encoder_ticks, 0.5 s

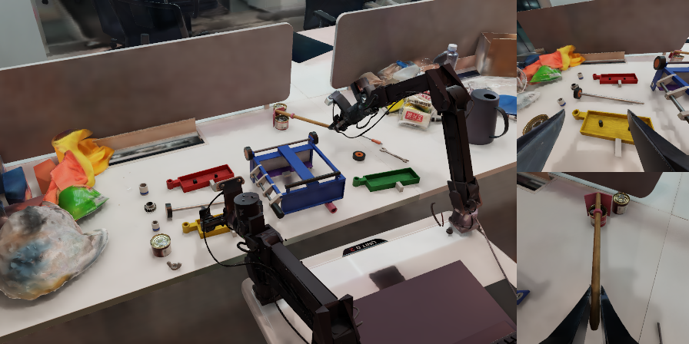R joints 9 114 80 -11 -15 -15, 521 -183 76, 61 35 -71, 50 -87 0, 12. L joints 8 2 0 -10 0 4, 239 338 120, 96 13 -24, 12 -99 -6, 88. Camera -663 619 930, 73 -32 -60, -40 -92 0
2155,3351,2960,1926,1880,1872,12,2142,2073,2051,1939,2050,2096,88

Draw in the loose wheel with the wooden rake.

2054,3285,2884,1872,1774,1741,0,2142,2073,2051,1939,2050,2096,88
